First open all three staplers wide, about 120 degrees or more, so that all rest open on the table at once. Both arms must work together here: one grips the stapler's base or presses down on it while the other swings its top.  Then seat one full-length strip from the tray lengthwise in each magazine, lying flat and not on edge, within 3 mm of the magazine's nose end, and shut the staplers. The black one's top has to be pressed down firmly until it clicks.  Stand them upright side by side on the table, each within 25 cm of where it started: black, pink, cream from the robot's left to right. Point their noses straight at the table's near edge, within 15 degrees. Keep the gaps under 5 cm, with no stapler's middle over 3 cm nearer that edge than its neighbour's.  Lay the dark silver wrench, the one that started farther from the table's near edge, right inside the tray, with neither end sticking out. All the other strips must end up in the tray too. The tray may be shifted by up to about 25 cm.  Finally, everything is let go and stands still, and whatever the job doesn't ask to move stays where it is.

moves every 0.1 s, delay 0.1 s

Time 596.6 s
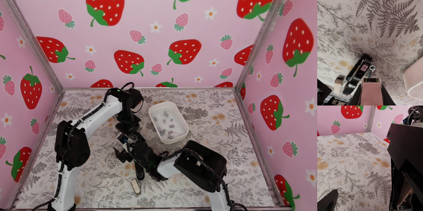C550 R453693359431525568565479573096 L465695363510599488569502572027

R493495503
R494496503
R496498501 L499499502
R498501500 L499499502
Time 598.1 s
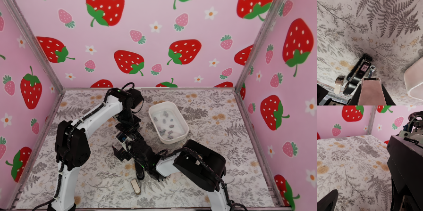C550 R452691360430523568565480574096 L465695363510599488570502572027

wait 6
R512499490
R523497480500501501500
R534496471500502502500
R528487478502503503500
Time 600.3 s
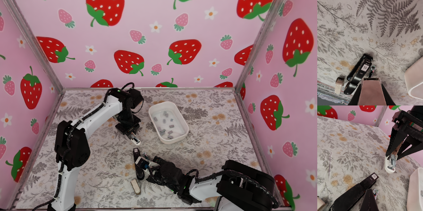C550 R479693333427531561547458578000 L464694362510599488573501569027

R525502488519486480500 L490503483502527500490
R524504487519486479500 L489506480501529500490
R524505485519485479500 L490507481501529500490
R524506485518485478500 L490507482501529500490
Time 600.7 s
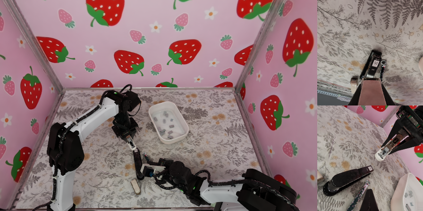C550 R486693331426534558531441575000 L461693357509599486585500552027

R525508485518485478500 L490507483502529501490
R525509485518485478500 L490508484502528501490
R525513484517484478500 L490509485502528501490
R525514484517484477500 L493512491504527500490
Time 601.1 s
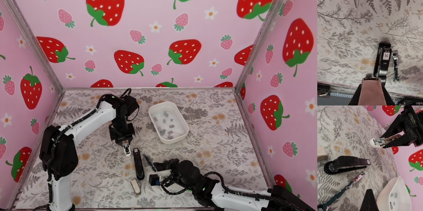C550 R493692329425538555510425565000 L458693351506599484596499528027

R524513484517484477500 L497515496505525499490
R524512483517484478500 L500528500507519498490
R524513483517484478500 L503539502508513498490
R520511486515486481500 L501545501505508499490
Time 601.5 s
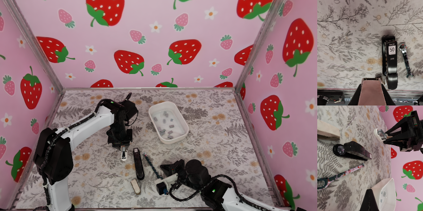C550 R499692326426542552488415552000 L456697347504599485600497508027

R516509489512489485500 L501543503504505500490
R511506492510491489500 L501537504503504500490
R508502494509493492500 L500533503502503501490
R506498496508494494500 L499530501501502502490
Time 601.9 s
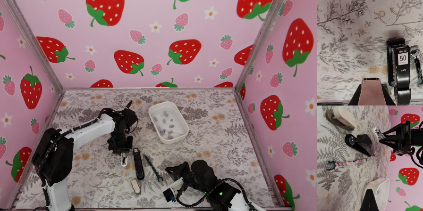C550 R504693323427547550472413541000 L456707345505599487600496504027

R506494498509495496500 L497528498499502503490
R506490500510496497500 L495527496498502504490
R506487500510496498500 L495525495497502505490
R505486500510496498500 L494525494496502505490
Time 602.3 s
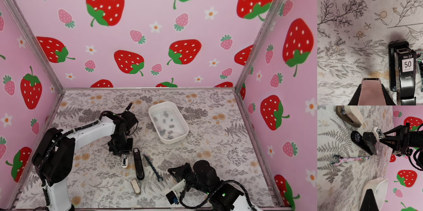C550 R507694322428548550466413535000 L455710345505599487600495504027

R505485501510497498500 L493525493496502505490
R502485501509497499500 L493524492496502505490
R500487501507498500500 L494523494496502505490
R499488501506498501500 L495521496497502504490
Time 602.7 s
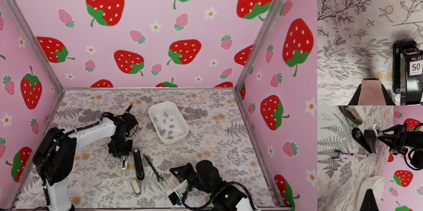C550 R509693322429548551463412530000 L455712344504599486600497504027

R499488502506498502500 L496521496497502504490
R499487502506499502500 L496520496497502504490
R498487502506499502500 L495520496497502504490
R498489501505499502500 L495520496497502504490
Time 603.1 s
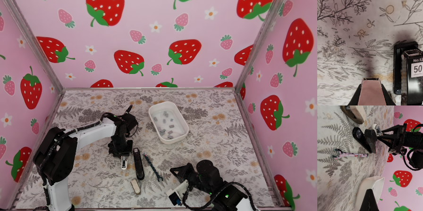C550 R509692322428547551462412529000 L455713344504599486600497504027

R499492502503500501500 L495519496497502504490
R499495502 L495519495497502504490
R499496501 L495519495497502504490
R500498501 L496516496498501504490
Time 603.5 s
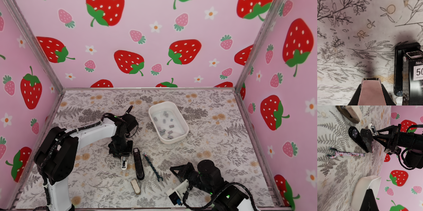C550 R509690323428545552463411526000 L454714344503599485600498503027

L498509498
L500502501
hold
hold
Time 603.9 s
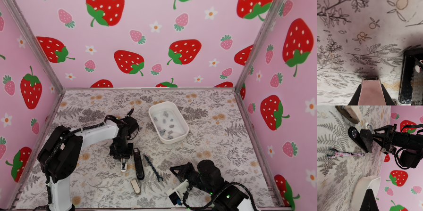C550 R508690323427545552463411526000 L454718343500599484600500502027

hold
hold
L500500500499500500514
L500500500499500500514
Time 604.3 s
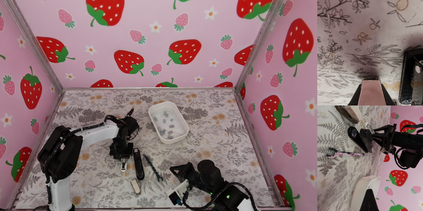C550 R508690323427545552463411526000 L454718343500599484600500502029

L500500500499500500510
hold
hold
hold
hold
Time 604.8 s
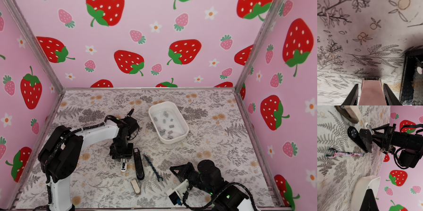C550 R508690323427545552463411526000 L454718343500599484600501502039

L501498500
L498474497499496501500
L494451493498493504500
L505443497504487502514
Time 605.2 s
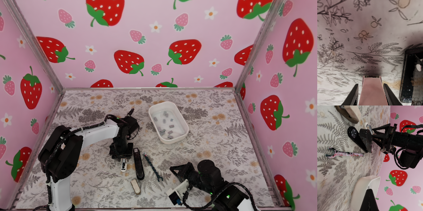C550 R508690323427545552463411526000 L454716343499598482600502502039

L514444500510483501514
L524461490513483500508
L530476483513485501500
L530487481512486501500
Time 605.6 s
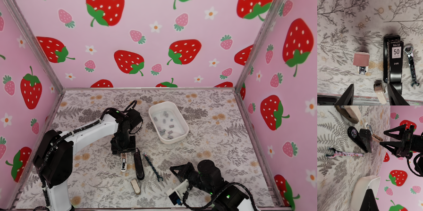C550 R508690323427545552463411526000 L461701341500600491599501514053

L520492489510488500500
L513496493509490499500
L510499494508492499500
L510500493508494499500
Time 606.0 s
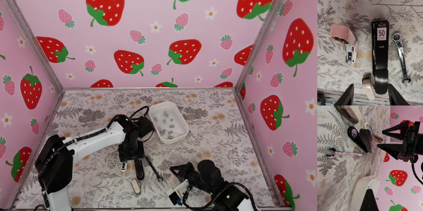C550 R508690323427545552463411526000 L467701336498600496598503521053

L512499492507495499500
L510499494506496499500
L507498496506496499500
L505499497506496499500
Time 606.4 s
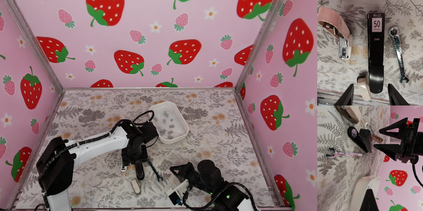C550 R508690323427545552463411526000 L471702333497600499598503521053

L505500497505496499500
L503500498505497499500
L503499499505497499500
L502500498504497499500
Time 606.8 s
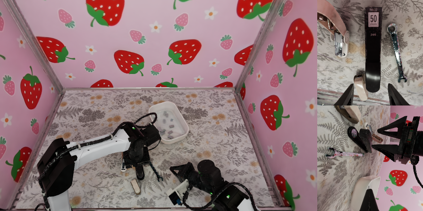C550 R508690323427545552463411526000 L473702331497600500597503522053

L502499499504497499500
L500499500504498499500
L499499501503498499500
L499499501503498499500
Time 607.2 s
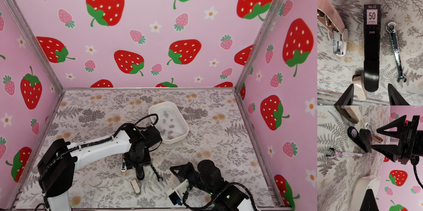C550 R508690323427545552463411526000 L473703331497600501597503523053

L499498501503498499500
L499498501503498499500
L500498501503499499500
L501496501503499498500
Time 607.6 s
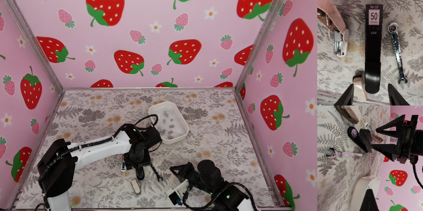C550 R508690323427545552463411526000 L473703331496600502597503524053

L501496501
L500497501
hold
hold
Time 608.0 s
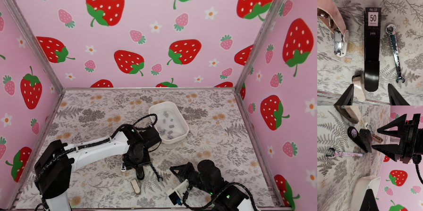C550 R508690323427545552463411526000 L473702331498600505597501525053

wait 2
L502506501500500500492
L505511503501500499492
L505515503501500499495
L504517502
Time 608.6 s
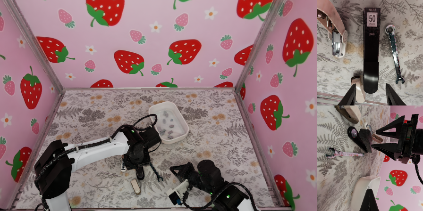C550 R508690323427545552463411526000 L474703331499600505597500525046

L503515501
L502514501
L502514500499501501500
L500516499498501502500
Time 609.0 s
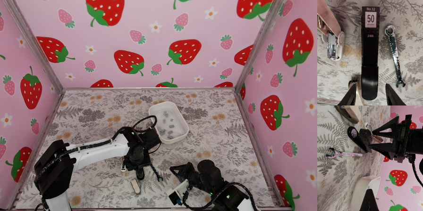C550 R508690323427545552463411526000 L474706331500600506597498525046

L500515498498501502500
L499516498498501503500
L499516498497500503500
L500514498498501503500
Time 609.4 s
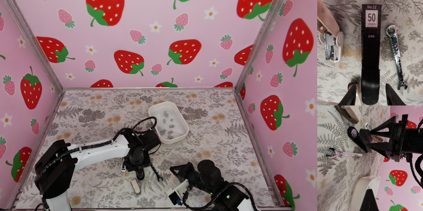C550 R508690323427545552463411526000 L474708331500600506597498525046

L500513498498501503500
L499510498
L499510499
L499510499
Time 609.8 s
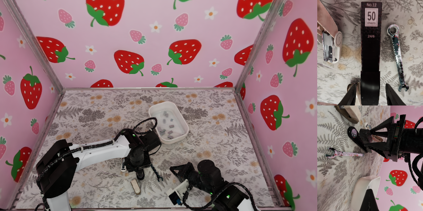C550 R508690323427545552463411526000 L474709331500600506597499525046

L499510499
L499508499
L500504499
hold
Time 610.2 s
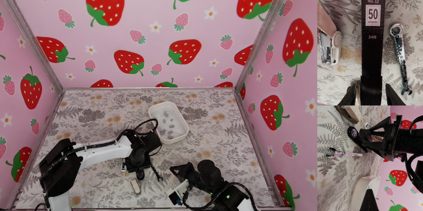C550 R508690323427545552463411526000 L473711331498600504597501525046

hold
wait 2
L500500500500500500463
L500500500500500500463
L500500500500500500482
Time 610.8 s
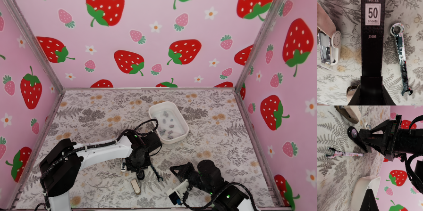C550 R508690323427545552463411526000 L474711331497600504597502525027

L500500500500500500483
L500500500500500500483
L500500500500500499483
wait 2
L494486496498500502490
L488473492496500505490
L483460489494500507490
L487459491496500505490
L492453495498501502490
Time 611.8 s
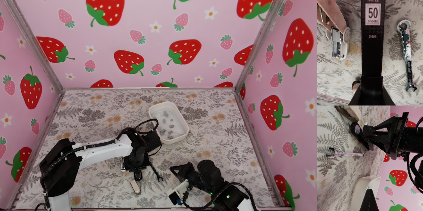C550 R508690323427545552463411526000 L471707329492600501597507525026

L495447497499502500490
L499439499501503498490
L499449499501503497490
R494495507501506502500 L493450500502506495490
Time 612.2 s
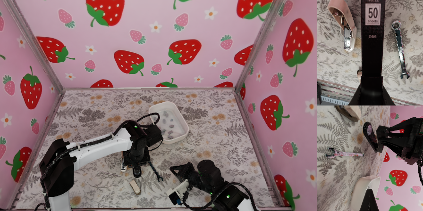C550 R508690323427545552463411526000 L472696330491600500597508523026

R489491513502512503500 L488449502503509494490
R487488517502514504500 L489448505504510493490
R480486516502516505500 L478455506504511492490
R472482513503517507500 L465466503503512494490
